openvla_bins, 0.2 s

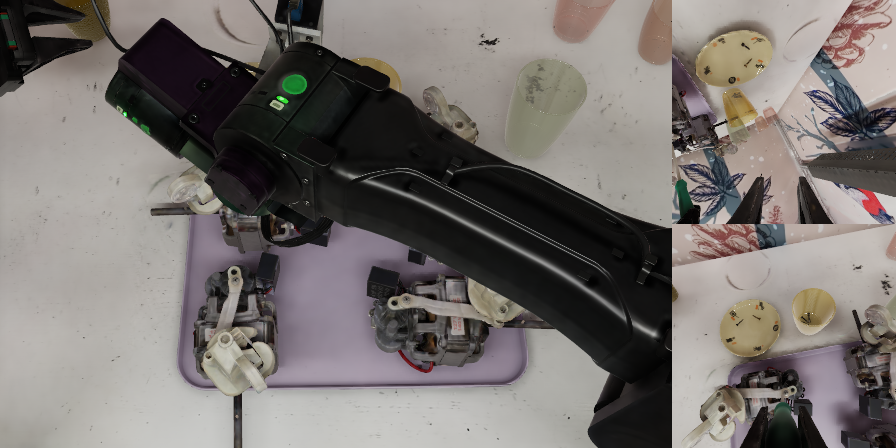R -40 -85 598, 5 -28 96, 98 18 0, 19. L -254 -187 653, 67 -22 71, -26 -97 -5, 22. Camera 728, 0 -44 -90

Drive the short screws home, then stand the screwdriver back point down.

127 126 123 128 127 125 0 128 128 128 128 128 128 62
